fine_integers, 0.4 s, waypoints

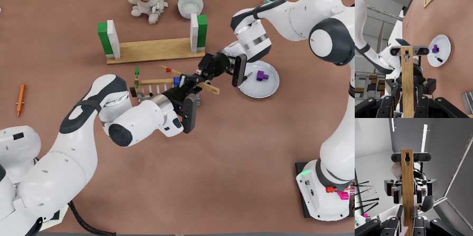R 267 -54 291, -68 61 41, 48 -6 88, 17. L 240 -65 305, 66 -62 -42, -49 7 -87, 31. Camera -298 -1 1232, 41 1 -91, -1 -100 -1
26662,-5423,29099,3724,-12915,-17673,1743,23959,-6479,30477,-12761,20696,-15031,3121

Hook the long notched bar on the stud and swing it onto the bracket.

26682,-5423,29100,3732,-12895,-17672,20,23905,-6401,30501,-12810,20634,-15023,48
